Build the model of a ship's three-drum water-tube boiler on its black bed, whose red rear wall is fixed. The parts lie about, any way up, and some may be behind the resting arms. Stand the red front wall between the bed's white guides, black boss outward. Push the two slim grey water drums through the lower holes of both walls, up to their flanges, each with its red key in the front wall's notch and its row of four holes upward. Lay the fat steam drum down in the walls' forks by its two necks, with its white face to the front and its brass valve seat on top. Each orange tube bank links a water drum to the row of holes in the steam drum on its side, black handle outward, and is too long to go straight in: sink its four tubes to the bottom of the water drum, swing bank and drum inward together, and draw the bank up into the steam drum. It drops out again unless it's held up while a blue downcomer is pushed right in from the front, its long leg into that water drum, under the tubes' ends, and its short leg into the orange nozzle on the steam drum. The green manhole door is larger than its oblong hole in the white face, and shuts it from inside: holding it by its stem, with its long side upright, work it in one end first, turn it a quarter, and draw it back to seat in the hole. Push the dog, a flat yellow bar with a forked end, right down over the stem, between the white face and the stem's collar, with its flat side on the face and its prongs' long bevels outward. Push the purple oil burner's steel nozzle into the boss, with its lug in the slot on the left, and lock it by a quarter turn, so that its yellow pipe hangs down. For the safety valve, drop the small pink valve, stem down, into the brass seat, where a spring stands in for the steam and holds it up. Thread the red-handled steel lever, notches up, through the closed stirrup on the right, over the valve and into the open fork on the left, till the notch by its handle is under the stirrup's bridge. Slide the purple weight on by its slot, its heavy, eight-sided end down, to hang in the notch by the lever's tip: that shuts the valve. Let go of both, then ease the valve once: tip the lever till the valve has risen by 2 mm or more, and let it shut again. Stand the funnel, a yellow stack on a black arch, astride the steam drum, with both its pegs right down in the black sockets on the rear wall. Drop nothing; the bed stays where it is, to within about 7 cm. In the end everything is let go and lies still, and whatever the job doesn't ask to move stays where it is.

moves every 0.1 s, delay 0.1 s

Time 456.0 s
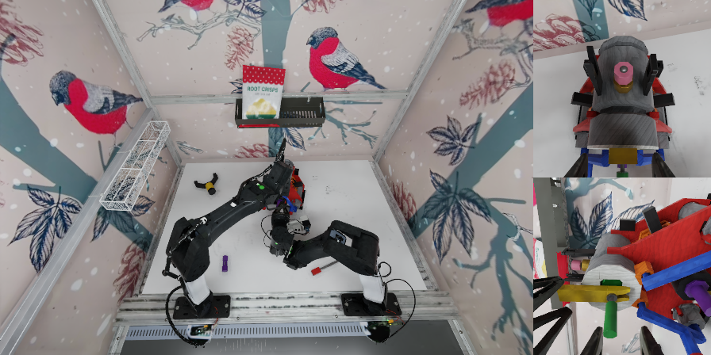C551 R515685366516500599503600499026 L510668383519563575597500475045

R574455476509497522500 L497493489
R564449474509495523500 L497494490
R554445472509494524500 L498493491
R537438472509493524500 L498493491
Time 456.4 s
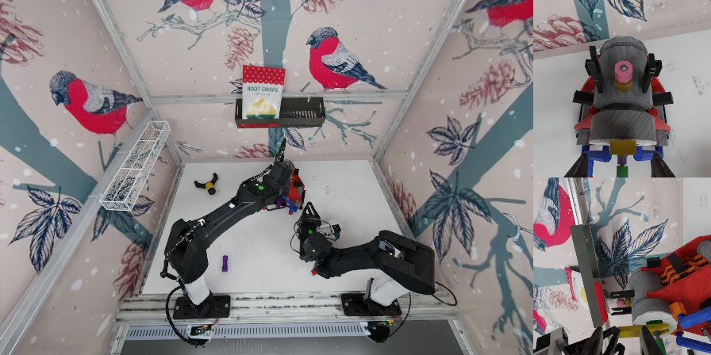C551 R538670356515495599483598508026 L510668382519563575597500476045

R525437471508492521500 L498493491
R505436473506491519500 L498493491
R491433475505491518500 L498492491
R478429480504492518500 L498492491
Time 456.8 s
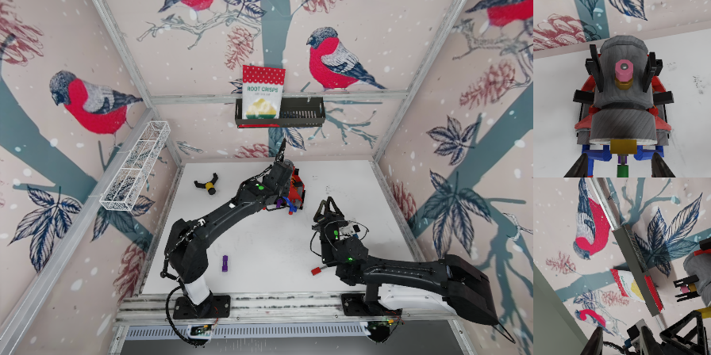C551 R547646347510487599455588517026 L510668382519563575597500476045

R474430483504494518500 L498492491
R471431486503495518500 L501489484
R469431487503496519500 L503487477
R472428489503498514500 L513491461
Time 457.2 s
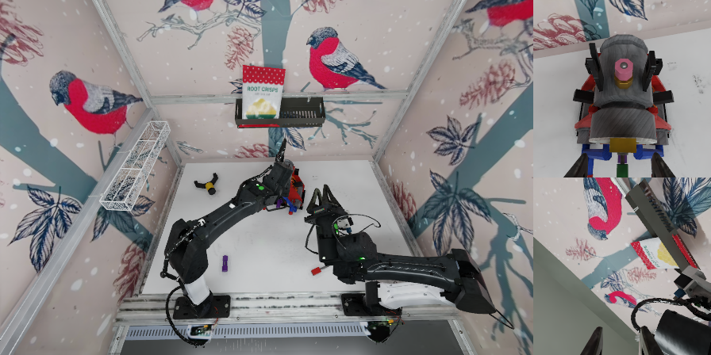C551 R537625342505483598437576516026 L510668382519563575597500476045

R475427491502499508500 L521497450
R486433494 L529509441498500500500
R496438497 L533517439497500501500
R509456500499501494500 L533524440493507505500
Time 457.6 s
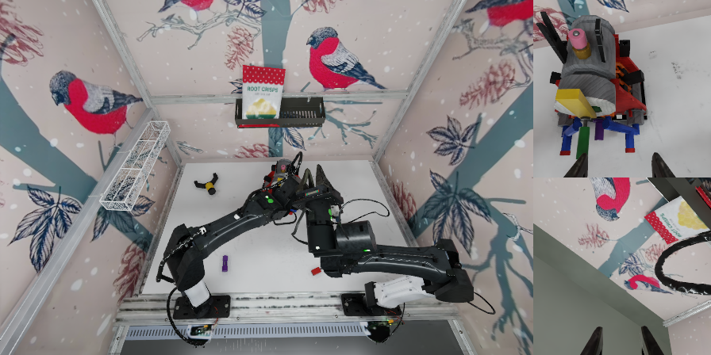C551 R528598339506481598424563517026 L520669366523563574596500471045

R516471502499501492500 L533530443490513509500
R516488503499500491500 L534539444486519513500
R518493503499500493500 L536545444484522515500
R514495502500500496500 L541544442482525515500
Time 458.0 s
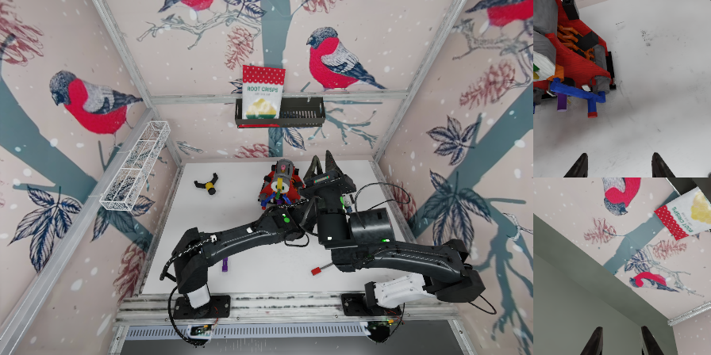C551 R531588338505481598426565516026 L532678348528570565591503458045

R508497502 L544539440482527514500
R502499502 L545539440482529514505
R501500502 L542542441481531515505
R502499502 L537545445480533518500
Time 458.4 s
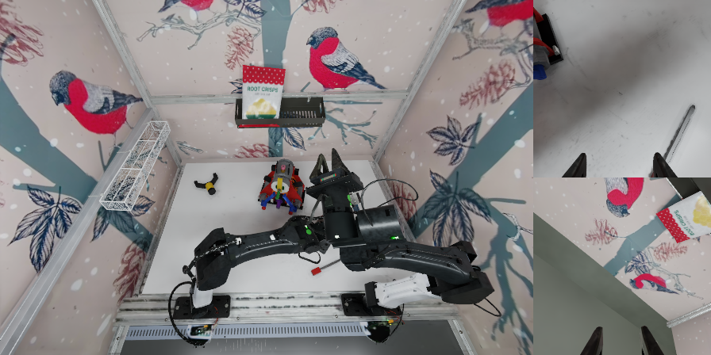C551 R534587338505482598427566516026 L546691332532583546576506436049

R502499502 L533546448479535520500
R502499502 L522540460480533519500
R502499502 L511535468482530518500
R502499502 L501532477487522514500
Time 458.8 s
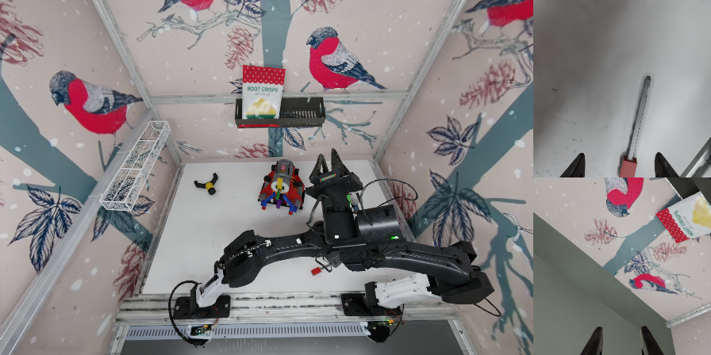C551 R534587338505482598427567516026 L559705320528593522553504415050

R502499502 L498531484491514509500
R502498501 L496526490494508506500
R502498500 L497522493495505504500
R501498500 L497516495496503504500
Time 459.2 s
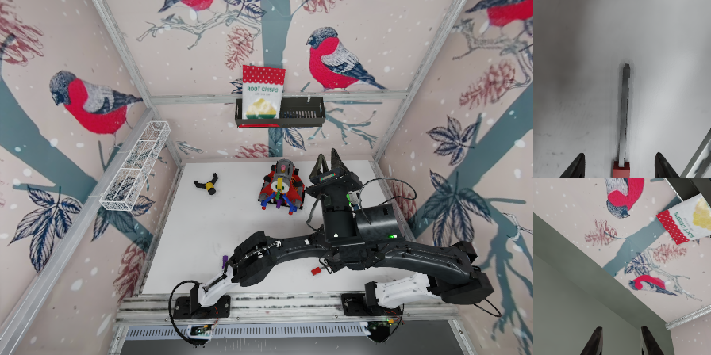C551 R534587339506482598428567516026 L560712317524596513541502409050

R501498500 L497512495496502504500
R501498500 L496510494497502504500
R501498499 L496506494497502503500
R501498499 L497504495497502502500
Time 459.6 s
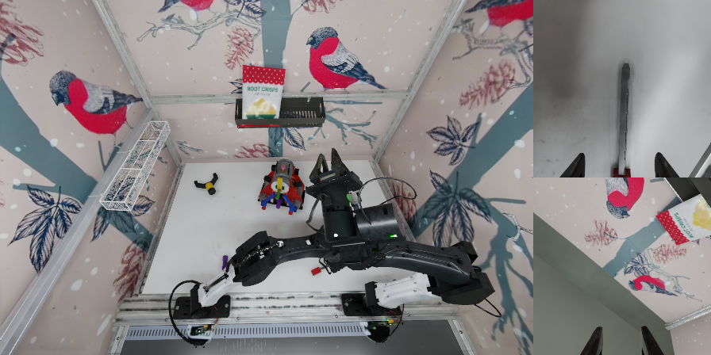C551 R534588339506482598428567516026 L560715317522597512540502408050

R501498499 L497504495497501502500
R501498499 L496504494497501502500
R501498499 L496504494497501503500
R500498499 L495504494497501503500
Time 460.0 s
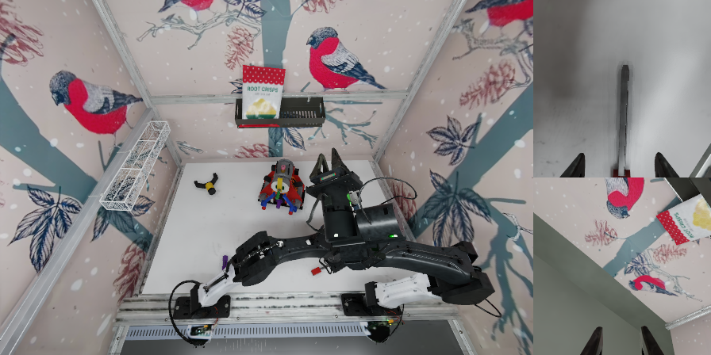C551 R534587339506482598428567516026 L560715317523597512540502408050

L495504494497501503500
L495504494497501503500
L495504494497501503500
L495504494497501503500
L495504495497501503500
L496504495498501503500
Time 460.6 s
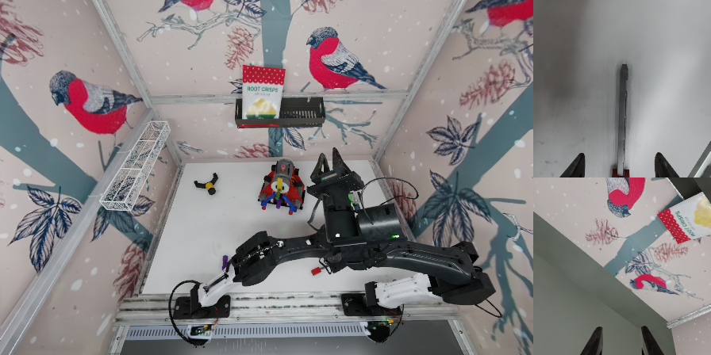C551 R534587339505482598427567516026 L560715317523597511540501408050

L497503497
L498503498
L499502498
L499502498
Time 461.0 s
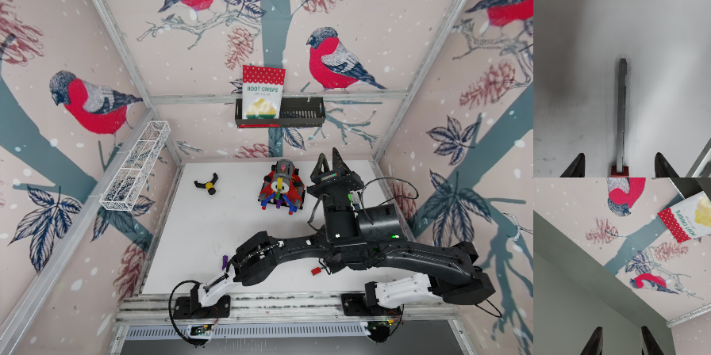C551 R534587339505481598428567517026 L559716316521597510540501408050

L499501498
L499501498
L499502498
L499501498
L499501498
L499501498
L500508499
L501515499499502501500
L502521500
L503524501
L503524502
L505522503
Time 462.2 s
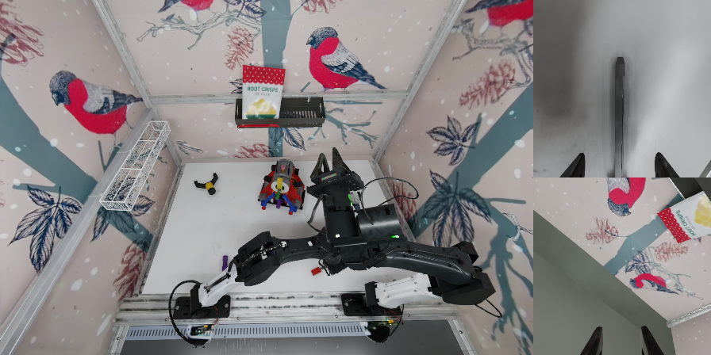C551 R534587339505481598428567517026 L559720316520597509538501408050

L505518503
L505516503
L503511502
L502507502
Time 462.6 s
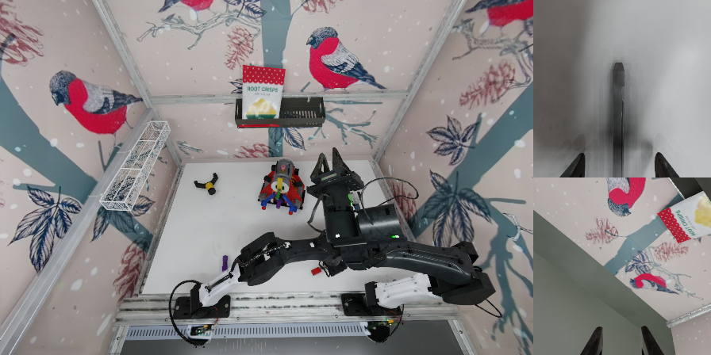C551 R534587339505481598428567517026 L561725316520598509538501408050

L501505502
L500505502
L500505501
L499505501
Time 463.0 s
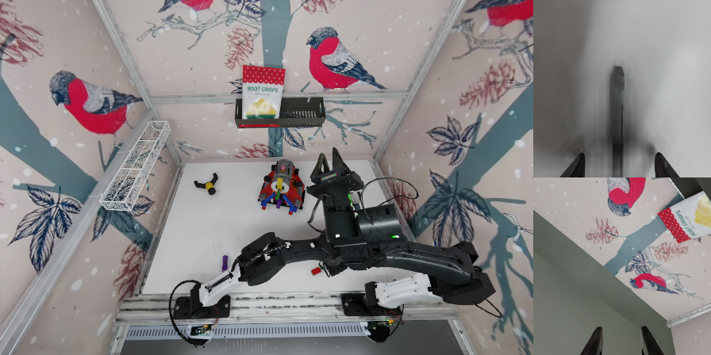C551 R534587339505481598428567517026 L561726316521597509538501408050

L499505501
L499505501
L499505501
L499505501
L499505501
L499504501
L499504501
L499504500
L499504500
L499504500
L499503501
L500503500
L499503500
L500503500
L500502501
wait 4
L500501500500501500460
L500500500500501500460
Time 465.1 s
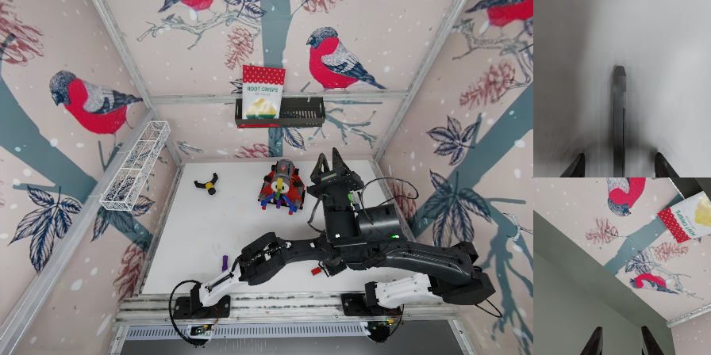C551 R534587339505481598428567517026 L561727317521597509538501407050

L500500500500501500469
L500500500500500500490
L500500500500500500494
L500500500500500500494
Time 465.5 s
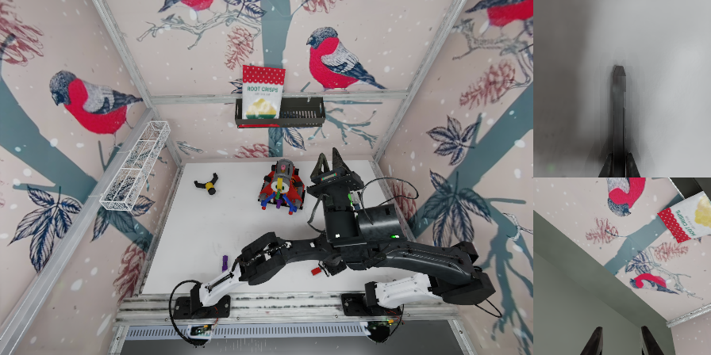C551 R534587339505481598428567517026 L561727317520597509537501407007

L500500500500500500494
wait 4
L500492500
L500483500499499499494
L499468502495488495494
L498454504491478491494
R501503500500498498500 L495436511487468485494
R503506500500496496500 L493418518485461480494
R506514498499491489500 L489408525484457477494
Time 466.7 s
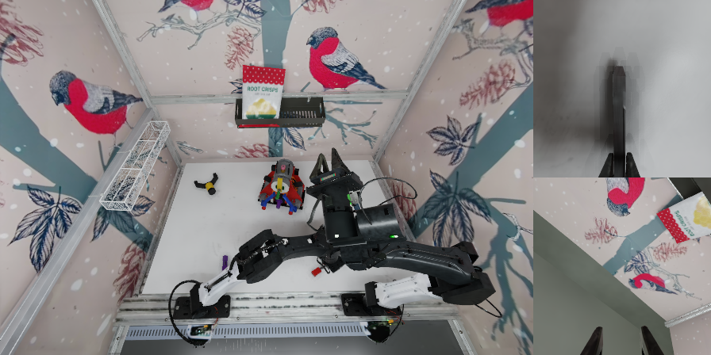C551 R533588339504482598429569516026 L559722319523597504554491416007

R513517497499487485500 L487408528483455477494
R517527496499481477500 L482416531482455478494
R515538496498475470500 L479423532481456479494
R510550495497471463510 L475428533481456480494
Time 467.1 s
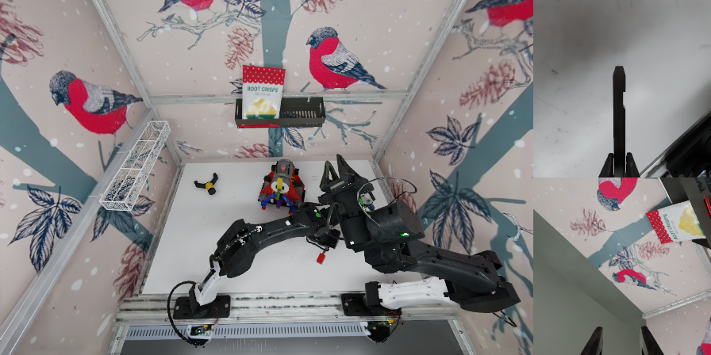C551 R539593338490483598440580508026 L555698331540591504580467450007

R504558493495467458510 L474428535481457479494
R499561491494466457511 L474431534481458479494
R497560488493466459506 L475434533482459479494
R494558485493466461511 L479442528484463480494
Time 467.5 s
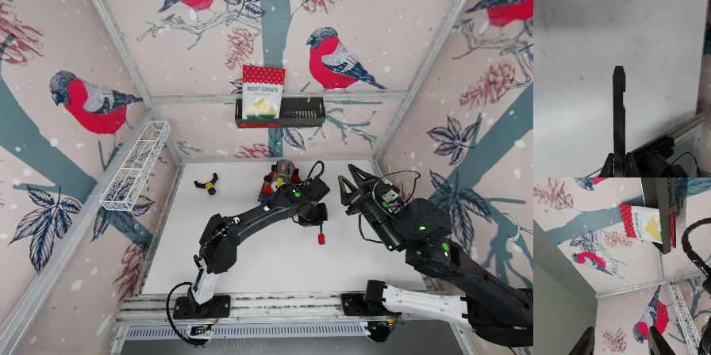C551 R548606338464495593473596495040 L547683345552585509585448496007

R494553482494466463508 L483445524486467481494
R497548480496465465510 L488449518490472482494
R499542478498463466506 L492451515493476483494
R501537476500462467506 L496454511497482485494
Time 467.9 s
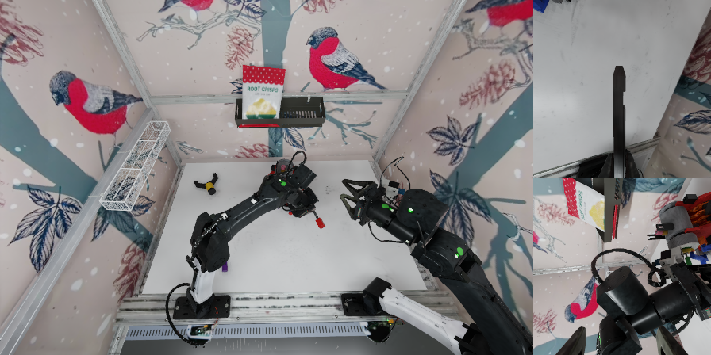C551 R552625338447524581514597480053 L540676354556582515575443532007

R500533476501460467500 L498457508499487486494
R499530477502462469500 L500461504501492488494
R501527479503465472500 L501463502503495490494
R503522482505470476500 L501464500504497491494
